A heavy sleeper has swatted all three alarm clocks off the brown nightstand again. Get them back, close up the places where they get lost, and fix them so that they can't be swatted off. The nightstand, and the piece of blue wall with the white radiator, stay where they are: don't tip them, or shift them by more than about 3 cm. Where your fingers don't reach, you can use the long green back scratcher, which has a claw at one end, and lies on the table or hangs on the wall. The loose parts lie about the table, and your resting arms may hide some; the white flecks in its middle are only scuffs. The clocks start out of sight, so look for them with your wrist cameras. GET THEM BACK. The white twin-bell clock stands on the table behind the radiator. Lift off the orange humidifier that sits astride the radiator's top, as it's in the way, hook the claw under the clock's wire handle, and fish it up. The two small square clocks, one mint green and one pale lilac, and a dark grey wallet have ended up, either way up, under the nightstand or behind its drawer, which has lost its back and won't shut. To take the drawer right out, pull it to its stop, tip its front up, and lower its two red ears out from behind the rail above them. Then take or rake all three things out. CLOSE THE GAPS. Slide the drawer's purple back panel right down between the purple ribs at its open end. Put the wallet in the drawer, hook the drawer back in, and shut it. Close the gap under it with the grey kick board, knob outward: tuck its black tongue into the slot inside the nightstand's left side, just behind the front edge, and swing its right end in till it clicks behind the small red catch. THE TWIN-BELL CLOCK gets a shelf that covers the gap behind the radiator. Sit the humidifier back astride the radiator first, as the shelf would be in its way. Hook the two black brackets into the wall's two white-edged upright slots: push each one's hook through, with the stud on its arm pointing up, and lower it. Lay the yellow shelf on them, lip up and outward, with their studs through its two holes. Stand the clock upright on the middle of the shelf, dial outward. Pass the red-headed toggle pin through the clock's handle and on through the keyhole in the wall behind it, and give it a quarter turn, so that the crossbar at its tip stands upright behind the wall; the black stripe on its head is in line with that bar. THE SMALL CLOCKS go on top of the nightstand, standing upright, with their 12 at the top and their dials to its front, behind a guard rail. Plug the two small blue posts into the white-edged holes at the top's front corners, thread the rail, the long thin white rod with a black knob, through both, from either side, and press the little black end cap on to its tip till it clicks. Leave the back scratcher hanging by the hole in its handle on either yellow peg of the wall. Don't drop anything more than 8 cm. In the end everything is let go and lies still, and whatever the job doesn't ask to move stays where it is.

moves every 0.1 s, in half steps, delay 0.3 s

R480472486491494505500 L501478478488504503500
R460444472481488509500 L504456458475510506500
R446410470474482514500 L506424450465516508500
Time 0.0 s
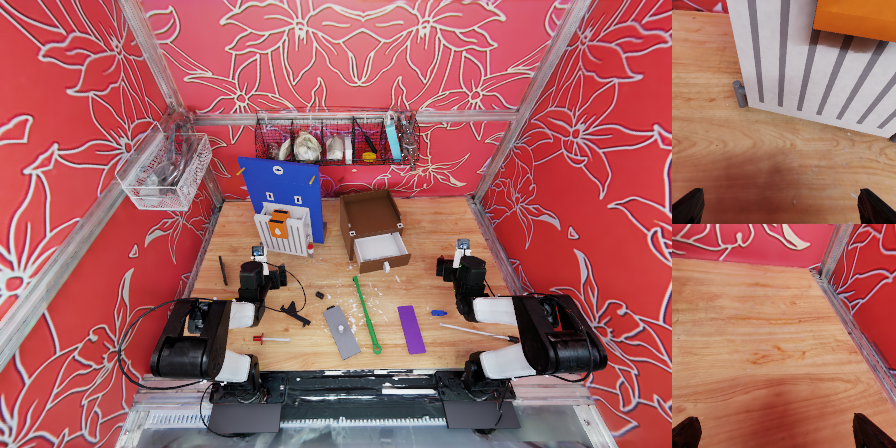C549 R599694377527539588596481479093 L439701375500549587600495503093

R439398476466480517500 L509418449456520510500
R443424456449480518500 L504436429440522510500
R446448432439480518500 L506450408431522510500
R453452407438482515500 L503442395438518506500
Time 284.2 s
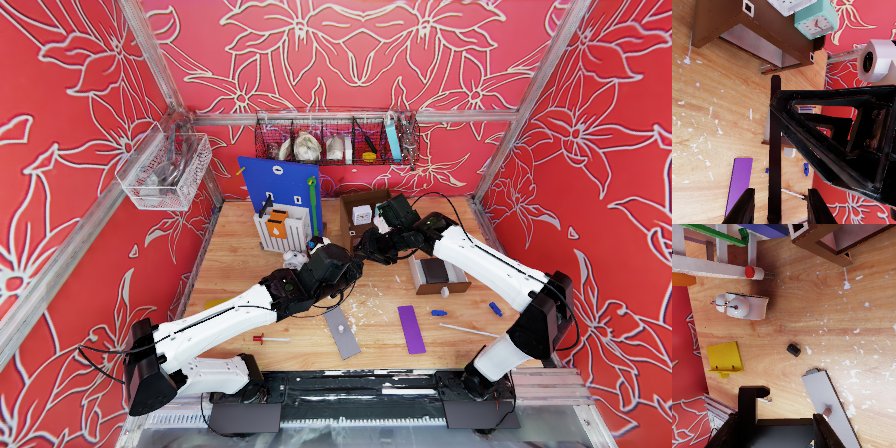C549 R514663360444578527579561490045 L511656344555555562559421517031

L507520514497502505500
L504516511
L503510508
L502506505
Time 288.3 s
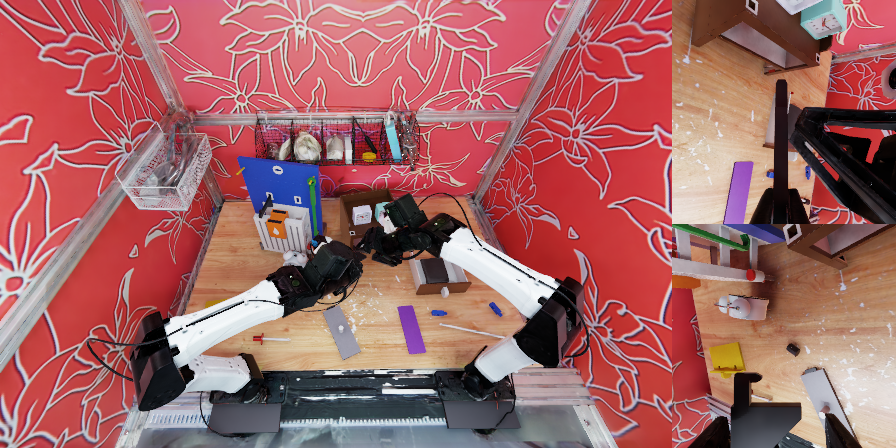C549 R518658358442575531577563490059 L513659347555557561560422519008

R498518499
R498516499
R497512501
R497508501
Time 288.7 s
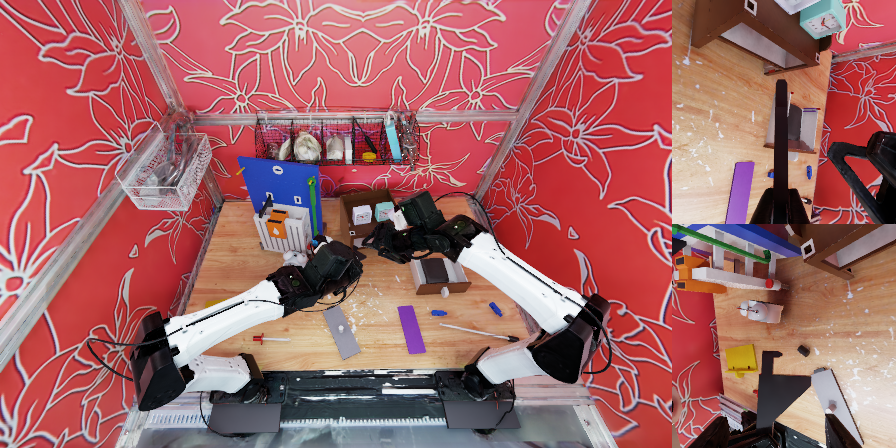C549 R520652357439571535574567493059 L512659347555557561560422518008

hold
hold
hold
hold
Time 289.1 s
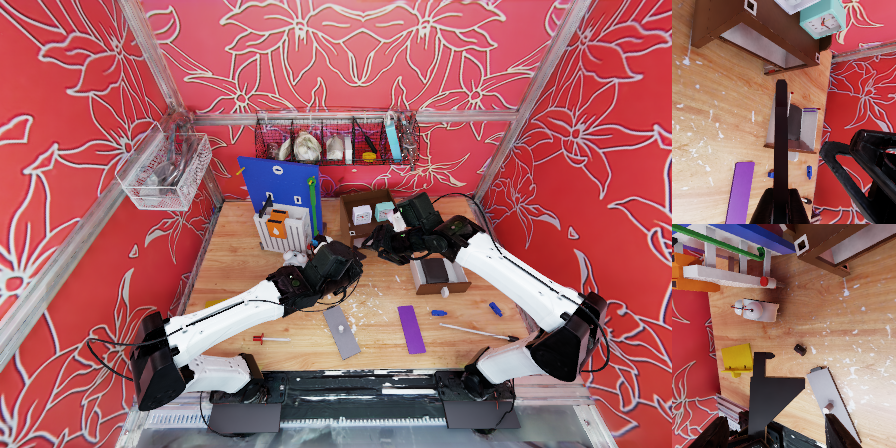C549 R520654357440573534575566492059 L512659347555557561560422518008

R519498502505500494500 L479494521507502512493
R539498505510500489500 L460486543513506524493
R544498505510500487500 L456482546514506526493
R556496504514500484500 L451476548516510532493
R560490499517498483500 L449476542513514537493
R556488498516498485500 L452482537510514536493
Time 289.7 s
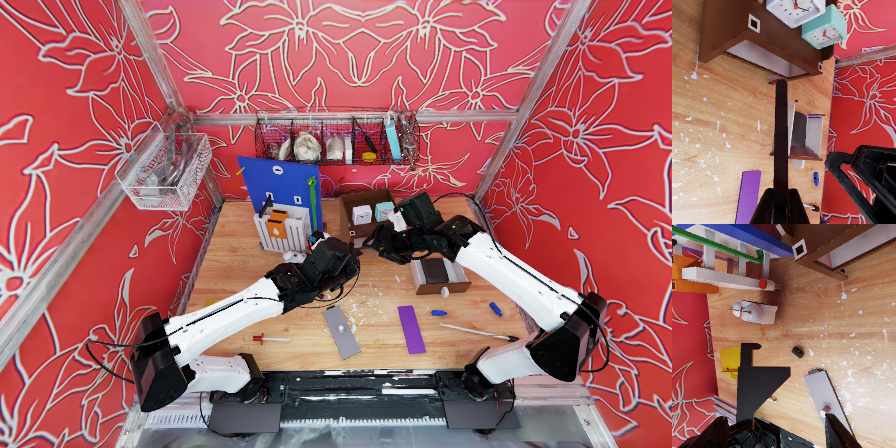C549 R522655358441573535576565493059 L509658351551557564565425516008

R572488496516498479500 L449484533510514536493
R584492495518498475500 L448488526507518537493
R596494494520498472500 L444488531507516537493
R603494488519498469500 L441484532506518538493
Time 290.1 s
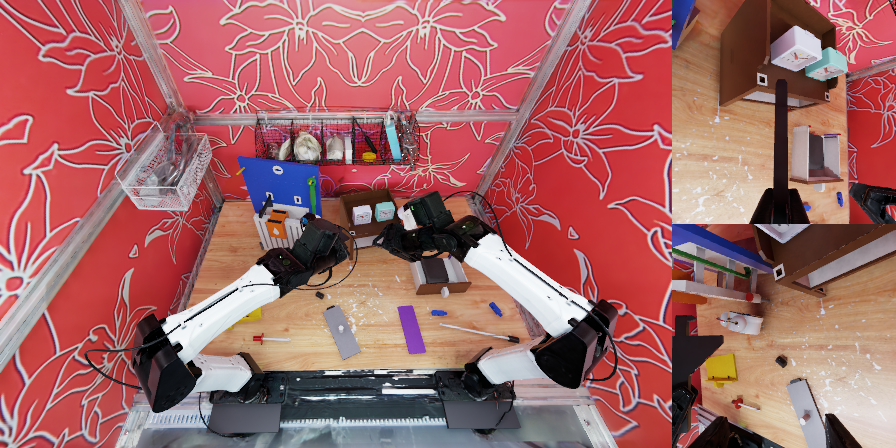C549 R529654360446574541580560497059 L501654360544559568575435508008

R602492484520498467500 L438484528505518540493
R597494481517498468500 L439484527505518537493
R595498476515498467500 L435484525504520539493
R597500473513498467500 L434484524502520538493
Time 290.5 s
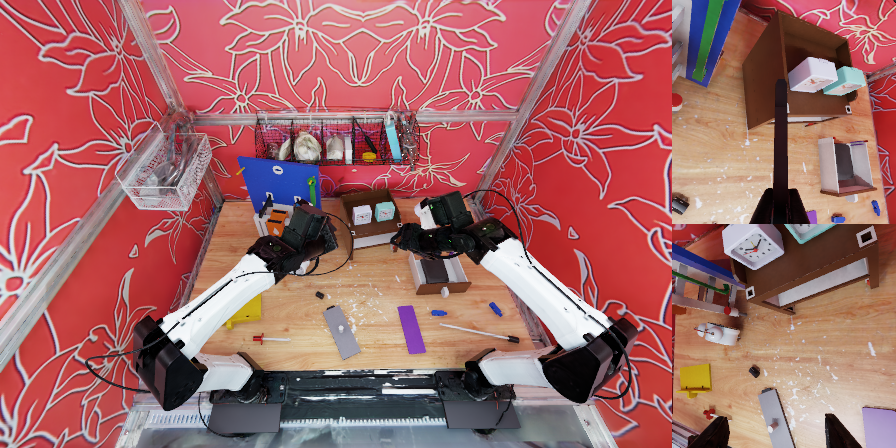C549 R543653361455575549586551501059 L492651367536563569586448502008

R593502471512498466500 L436486523500520538493
R592502464510498465500 L434486522500522538493
R591502461509498462500 L431488521499522539493
R588504459508498464500 L433488520498522537493
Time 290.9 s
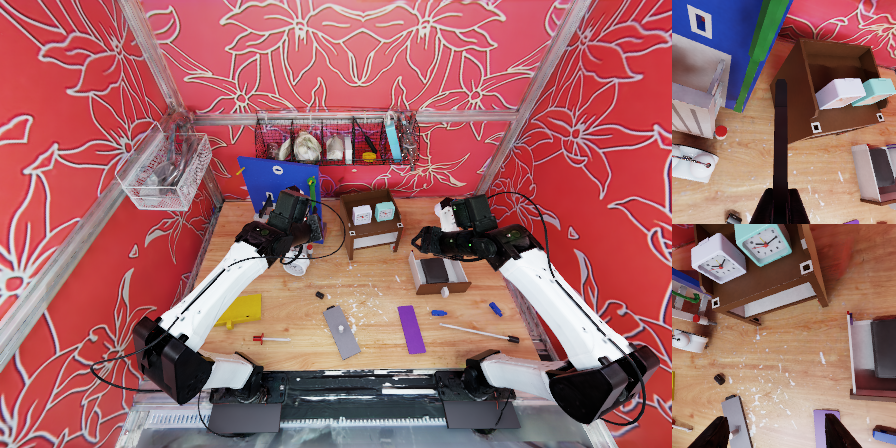C549 R557652359466576556592539503059 L480648373528566570594465496008

R583506455505498465500 L441490532500522533493
R578508452504498464500 L448490544503524530493
R576508452501498465500 L451492557506524529493
R556508460499496473500 L468492540505520522493
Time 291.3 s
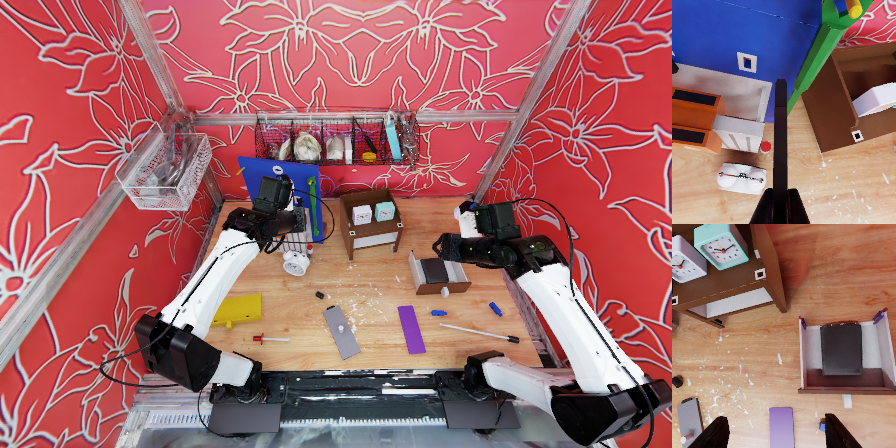C549 R571652355479576561597524503059 L469645379519569570598483490008

R558506456501502474500 L485514526503516512493
R561506451500504476500 L497530516502512505493
R555504453500506480500 L499534515502508501493
R536502466500504487500 L502546514
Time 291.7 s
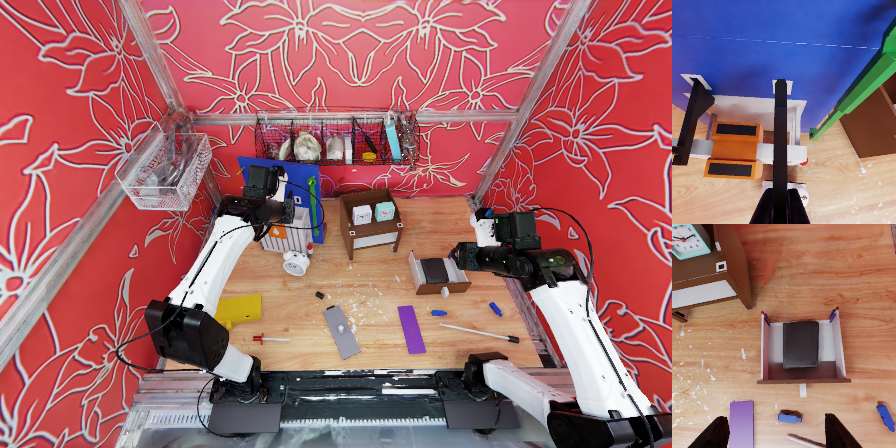C549 R582652350491576564599510503059 L460646387514571569598498483008

R512504479497498492500 L506540516499504497493
R504506486495498496500 L508540517
R503506488 L506534516
R502504490 L506526511500502496493
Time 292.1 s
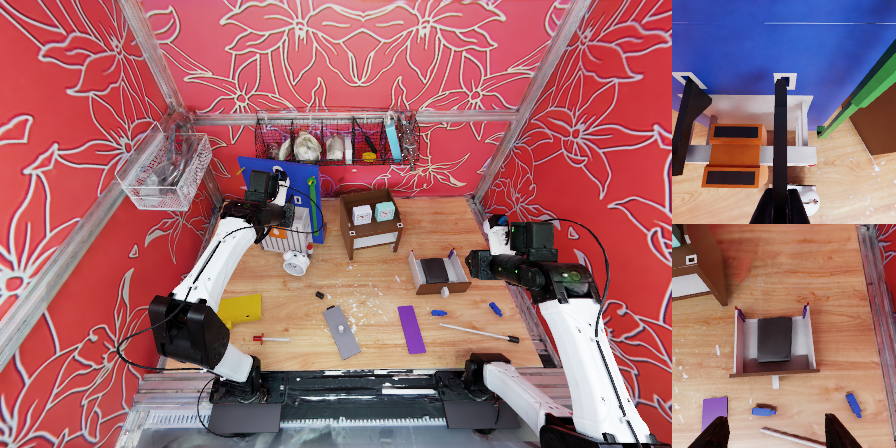C549 R589651345499575566600502499059 L459652389514572569598501480008

R502504490 L507520510498502495493
R502504492 L507516512
R503502495 L507518512497502496493
L510520511495502496493
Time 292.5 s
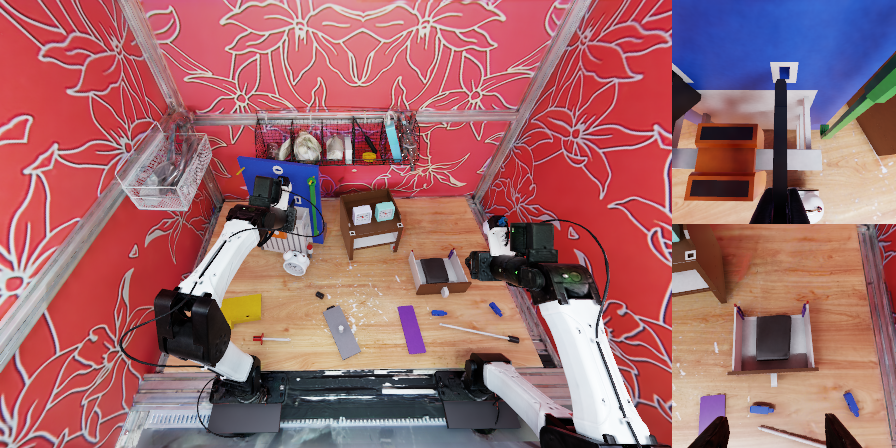C549 R589652345500576565600501500059 L460657391514572568598501479008

L510518511495502496493
L511514510497504496493
L510506507
L509498504
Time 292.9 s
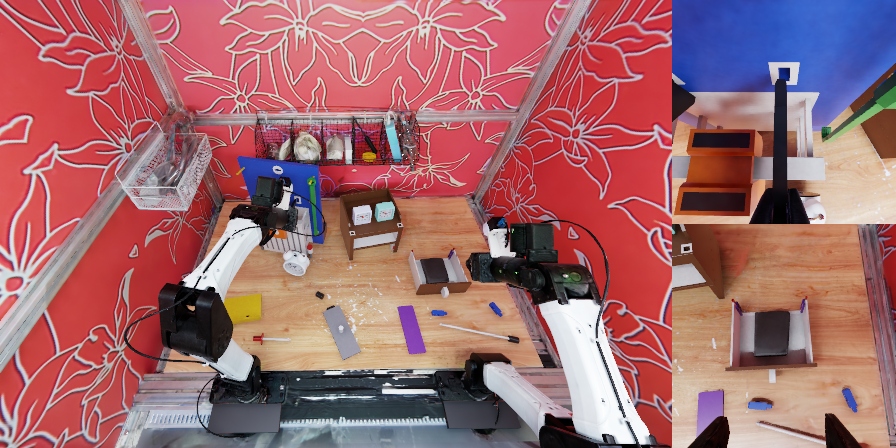C549 R590653344500577564600500500059 L460660392513573567598501479008

L508496502501502494493
L508498502
L508498502
L508498502
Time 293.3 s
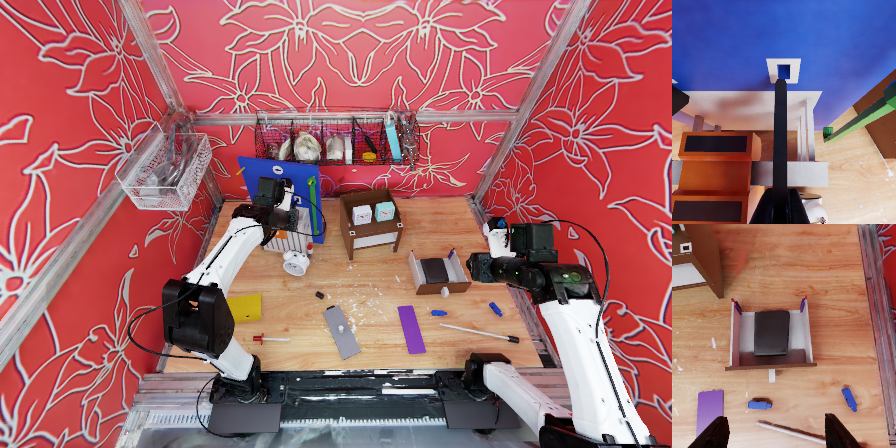C549 R590653344500577564600500500059 L460662393513574566598501479008

L506498501
L504498500
hold
hold
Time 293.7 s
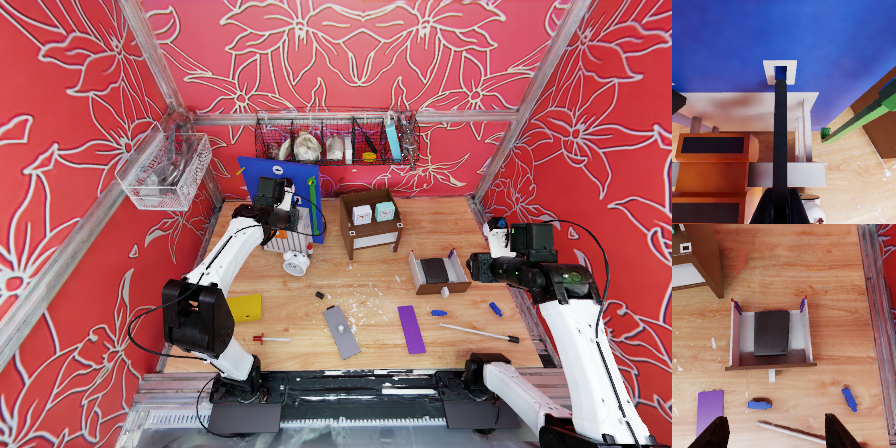C549 R590653344500577564600500500059 L461661393514574566598501478008

hold
hold
hold
L494498504
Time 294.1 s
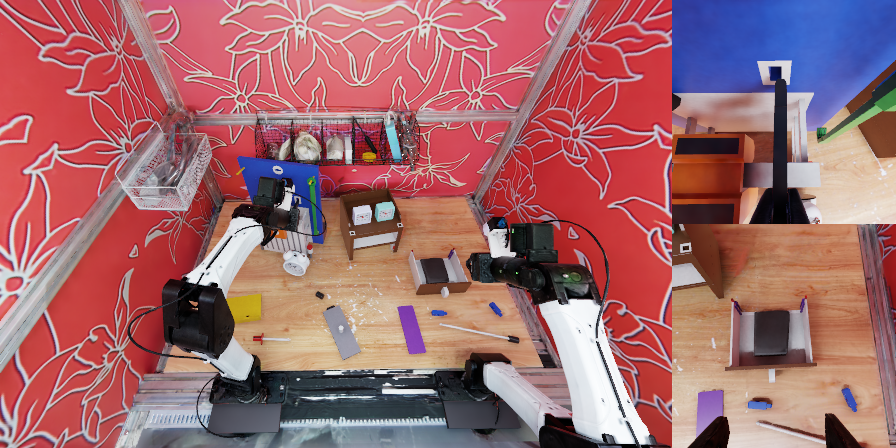C549 R590653344500577564600500500059 L462661393516574566597499478008

L489496506502498501493
L489496506
L494494504
L497494501
L499494502
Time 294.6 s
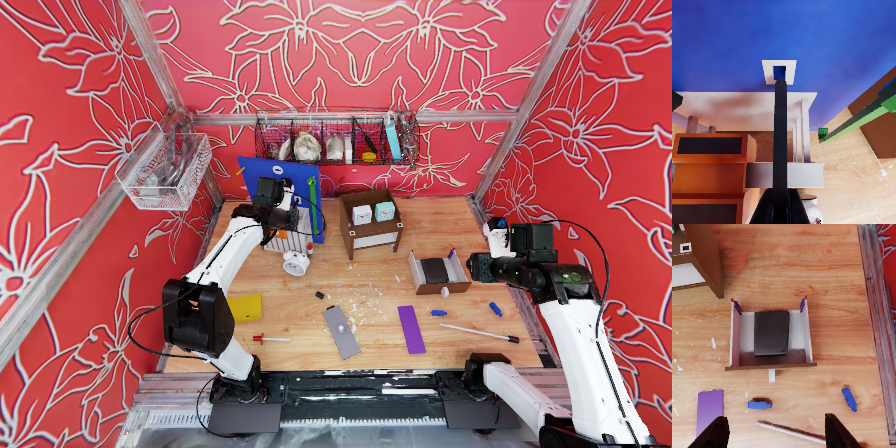C549 R590653344500577564600500500059 L461662394516574566598498479008

L499494502
L499494502
L499494502
L499494502
L499496502
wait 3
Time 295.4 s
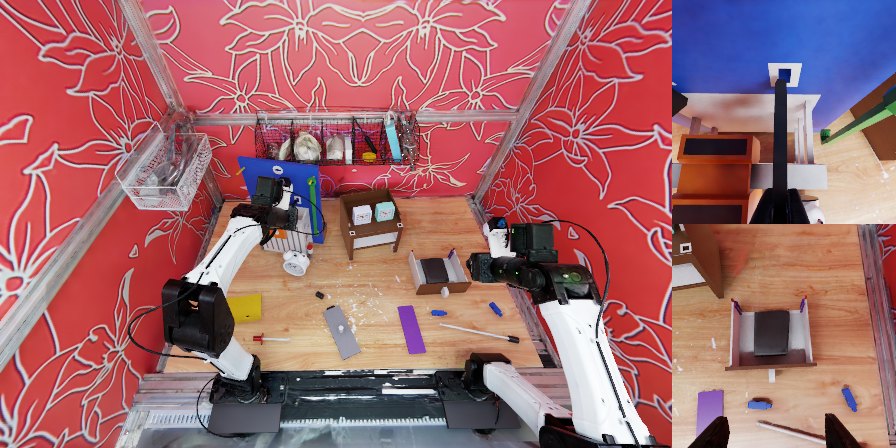C549 R590653344500577564600500500059 L460661394515573566598498479008

L504502502
L508502506499502502493
L509504509
L508504511
L506500505
L508494502502502501493
L507496503
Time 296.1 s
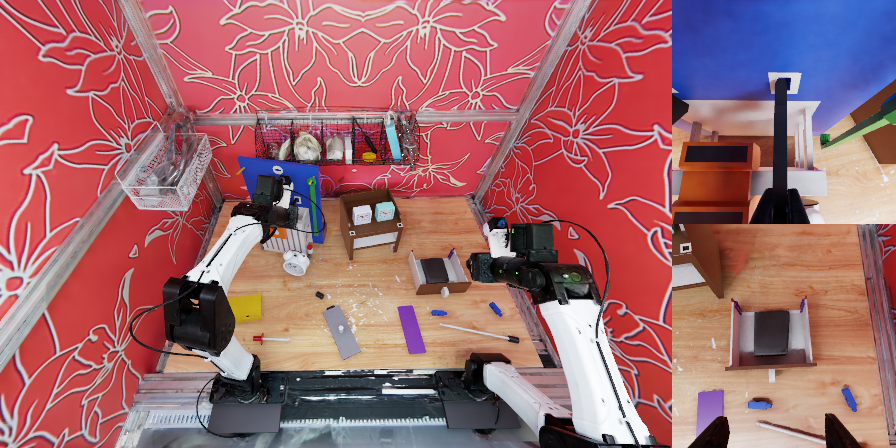C549 R590653344500577564600500500059 L461661395515573567598499479008

L508498506
L509500509
L510500511502502501493
L508500511
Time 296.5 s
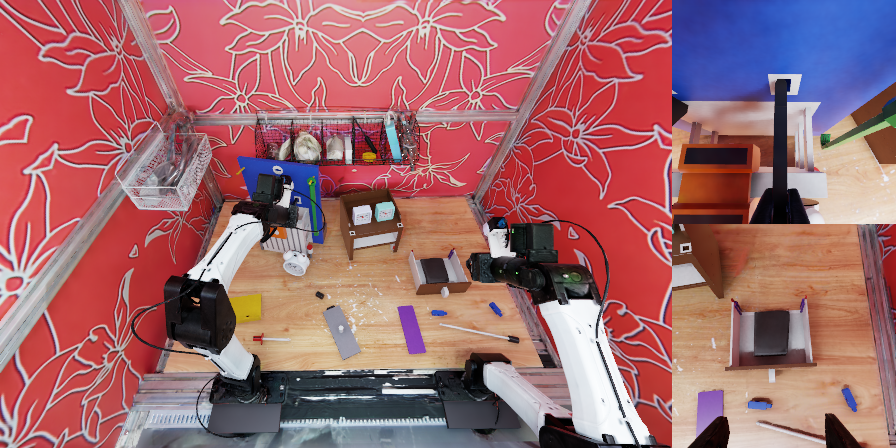C549 R590653344500577564600500500059 L461661395515573566598499479008

L508500511
L508502511
L508502511
L508502511
L507502512
L506502511
L506502511
L505502509
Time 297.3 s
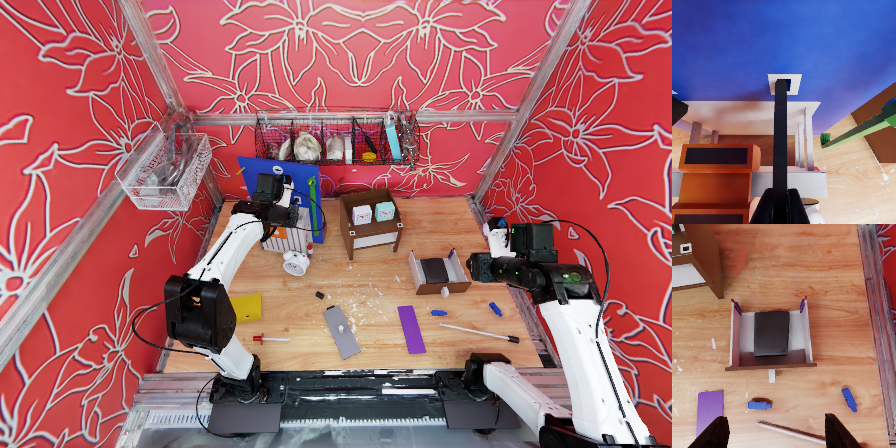C549 R590653344500577564600500500059 L461660395515574566598499479008

L501500507
L501500507
L501500507
L501500507
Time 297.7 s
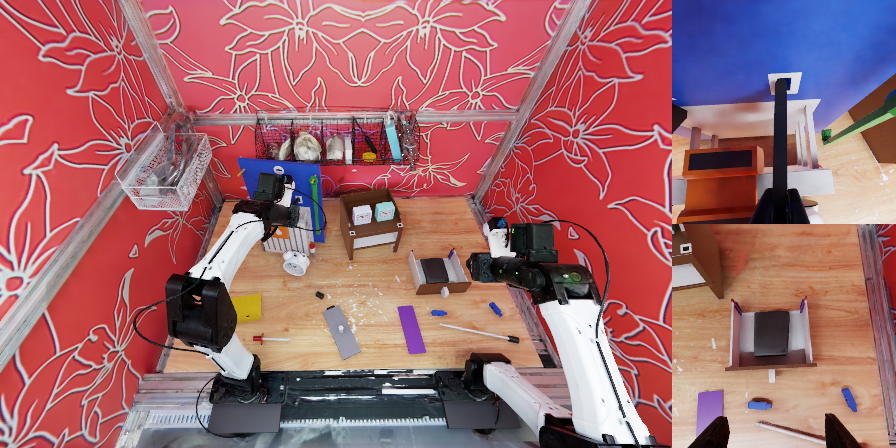C549 R590653344500577564600500500059 L461661396516574566597499478008

L501500507
L499500506
L497500505
L498498504
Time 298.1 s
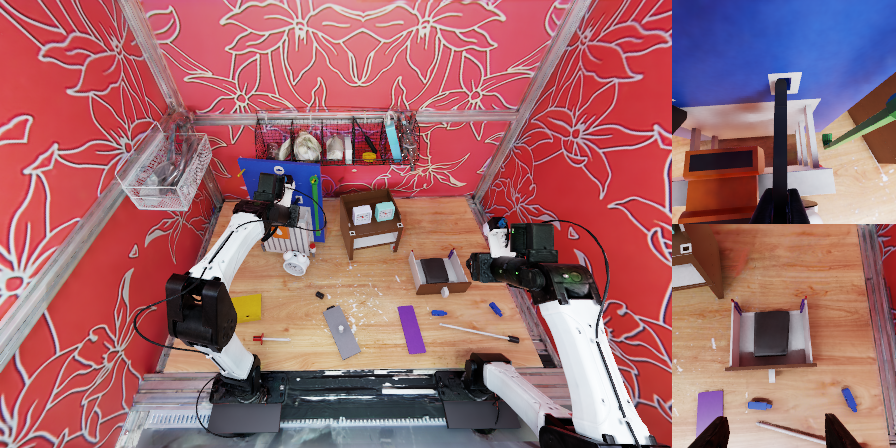C549 R590653344500577564600500500059 L462661396516574566597499477008

hold
hold
hold
hold
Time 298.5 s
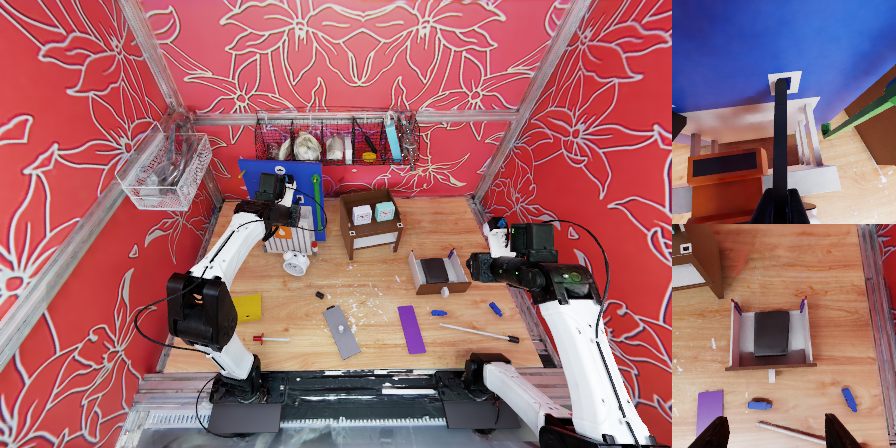C549 R590653344500577564600500500059 L462661397517573566597499477008

hold
hold
hold
hold
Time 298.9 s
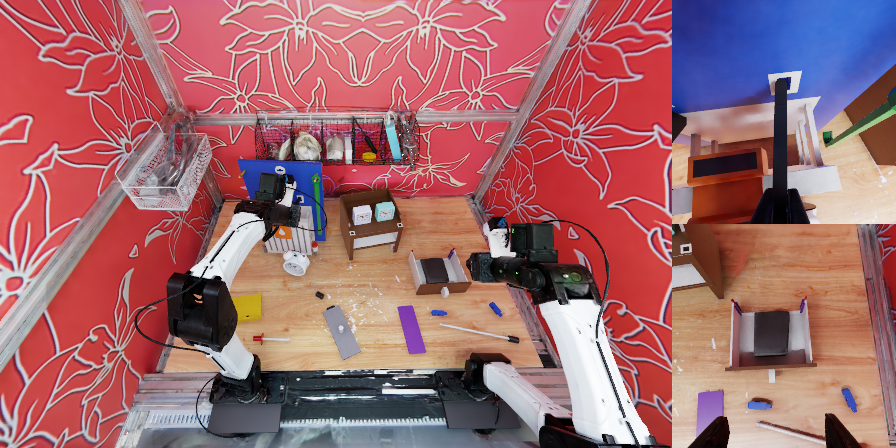C549 R590652344500577564600500500059 L462661397517573566597499477008

hold
hold
hold
hold
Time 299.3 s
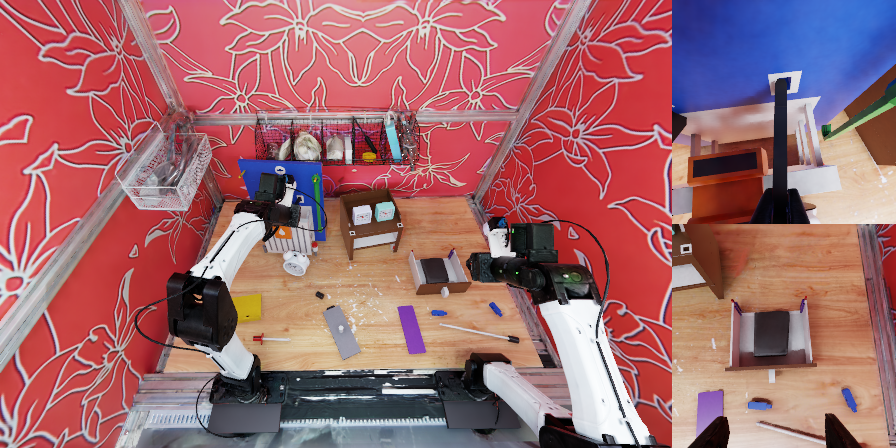C549 R590652344500577564600500500059 L462661397517573566597499477008

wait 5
L495500497
L491500491500498500493
L489500490
L487502485
L486502478
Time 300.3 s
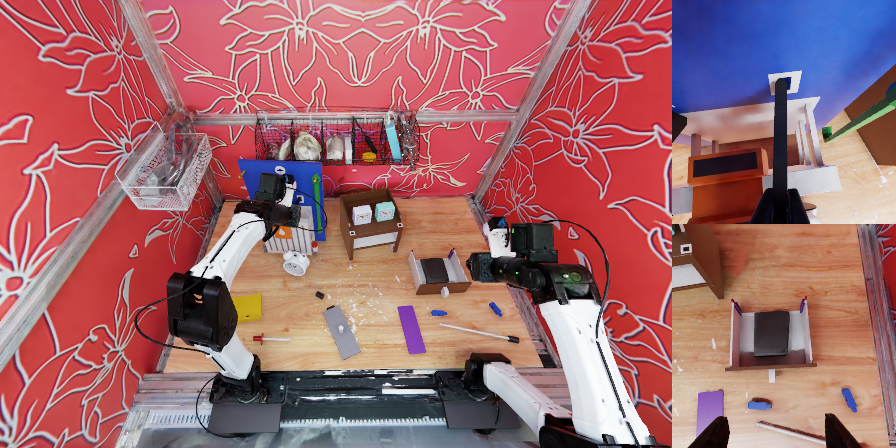C549 R590652344500577564600500500059 L462661397516573566597499477008

L486502478
L486500478
L486498478493496501493
L486498478493496501493
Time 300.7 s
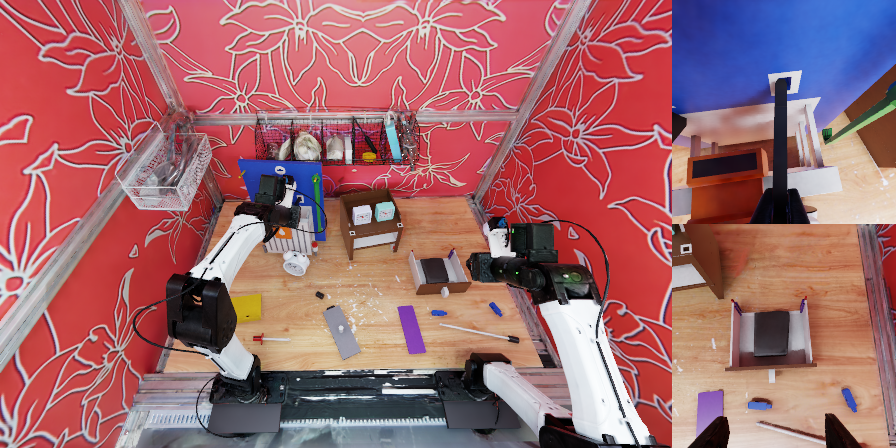C549 R590652344500577564600500500059 L462661397517572567597499477008

L484498477493496501493
L484498477493496501493
L486500478493498501493
L495502478494500499493
L503508479492504498493
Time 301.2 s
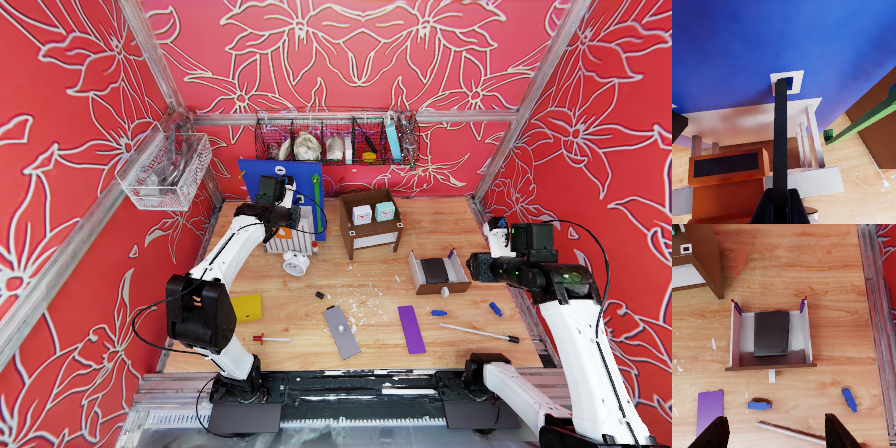C549 R590652344500577564600500500059 L462661397516571568598499478008

L508514482491504500493
L509518486491504500493
L507516490491504500493
L505516489491504500493
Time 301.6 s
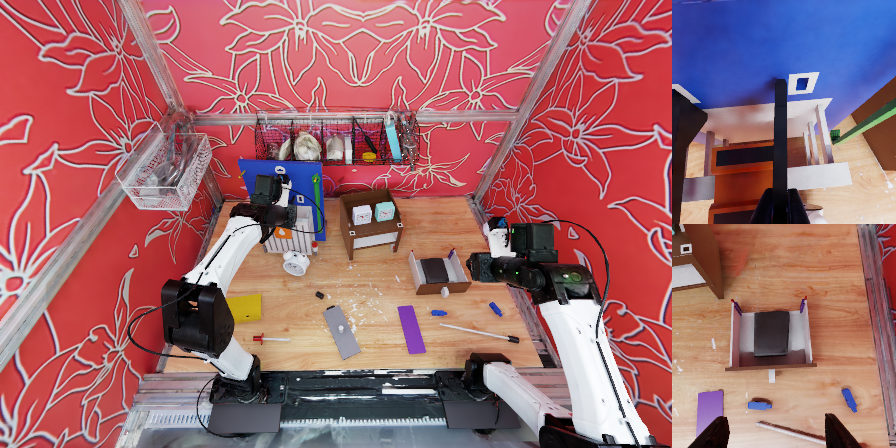C549 R590652344500577564600500500059 L459659396514571569598500481008

L505516489491504500493
L507516490493504501493
L504516491494504499493
L503514493494502499493
L503514493494502499493
L503514493494502499493
L502512492494502499493
L501512494494502499493
L503512493494502499493
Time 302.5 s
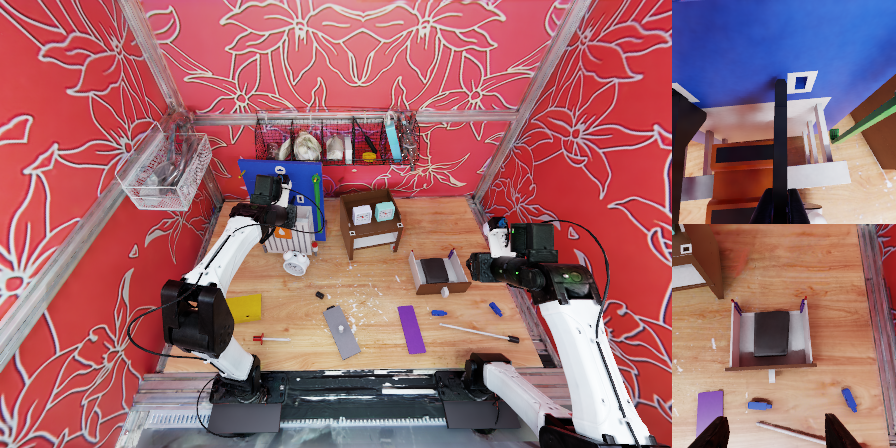C549 R590652344500577564600500500059 L459659395514571569598500480008

L503512493
L501512494
L501512494
L501512494
L501512494
L501512494
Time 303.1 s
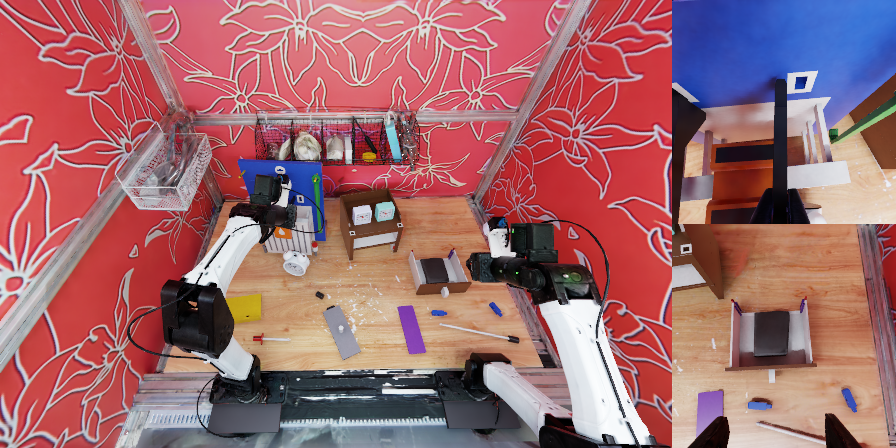C549 R590652344500577564600500500059 L459659395515571569598499480008

L501512494
L510512493495498502493
L517512492495494502493
L519512493495494502493
L521514492493492501493
L516488518509488500493
L511484519511486501493
L516484518511486501493
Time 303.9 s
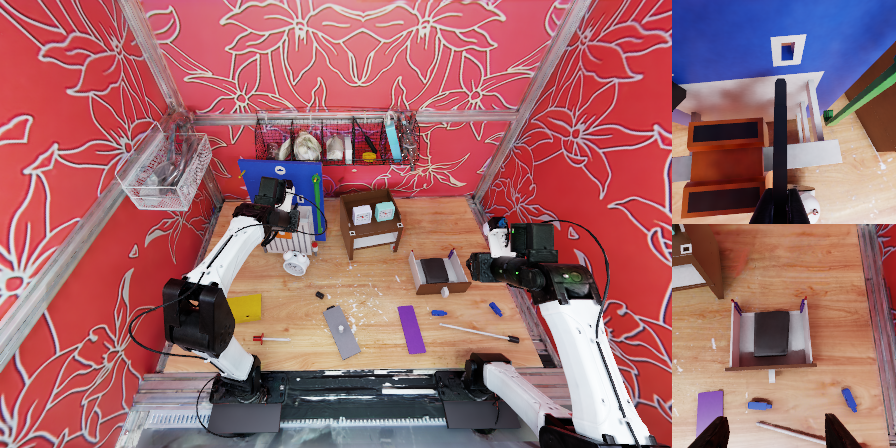C549 R590652344500577564600500500059 L462663392514576563598498480008

L518484517509486500493
L518484517509488500493
L514484518509490500493
L508484517511492501493
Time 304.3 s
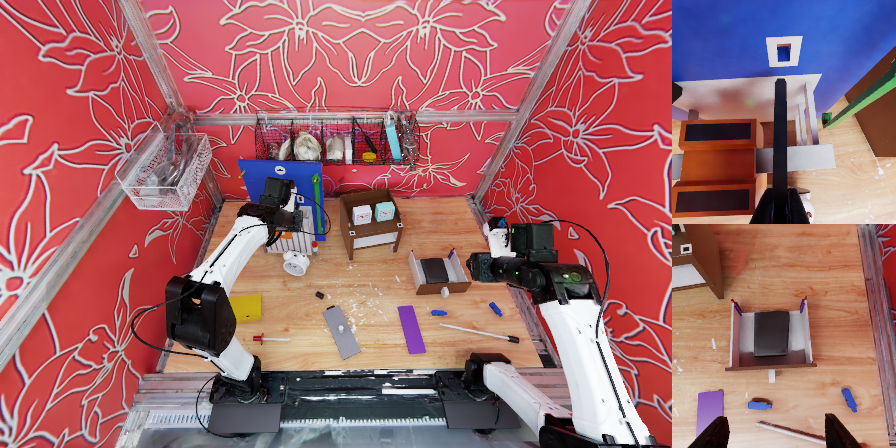C549 R590652344500577564600500500059 L463663392511577563599499484008

L505482518512494499493
L505482518512496499493
L505484518511496501493
L505484518511496501493
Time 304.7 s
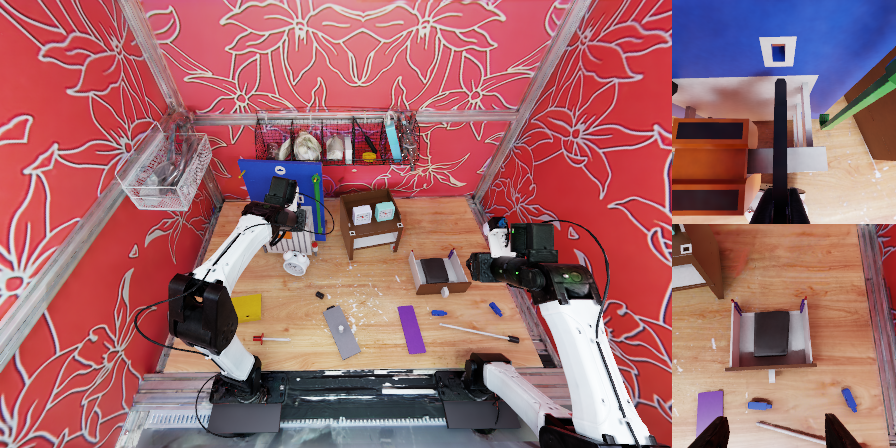C549 R590652344500577564600500500059 L465663392509577563599499487008

L505484518511496501493
L505484518512498499493
L503482517510498498493
L501482516510498498493
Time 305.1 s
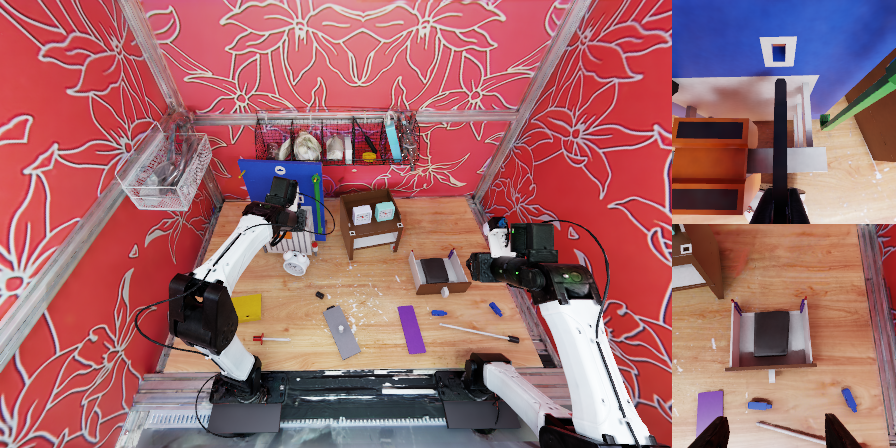C549 R590652344500577564600500500059 L465663392508577563599499488008

L500484513510498498493
L499484513510498498493
L499482513509498500493
L499484513509498500493
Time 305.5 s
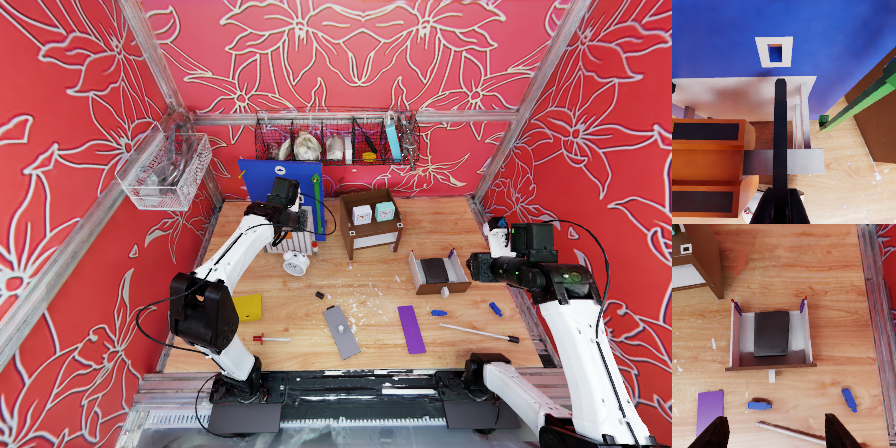C549 R590652344500577564600500500059 L466663392508577563599499488008

L499484511508498497493
L499484511508498497493
L498484510507498499493
L498486510507500499493
L497488505
L496492505
L497494501
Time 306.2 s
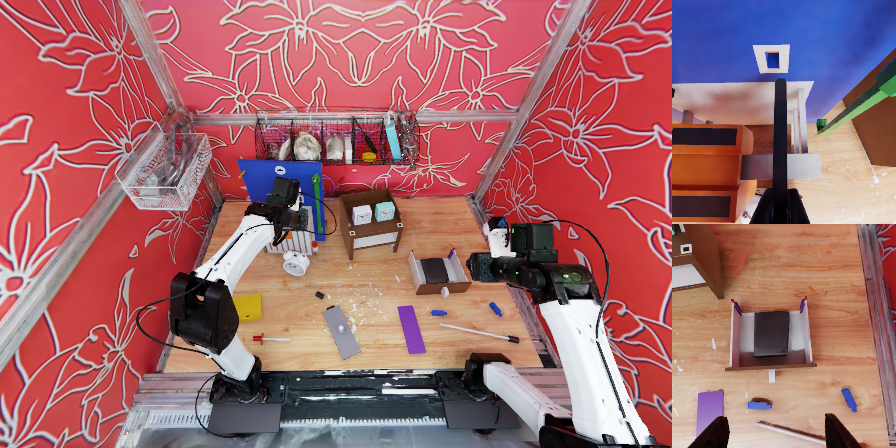C549 R590652344500577564600500500059 L466663393509576565599499488008

L498496499
L499498497
L499498497
L499498497
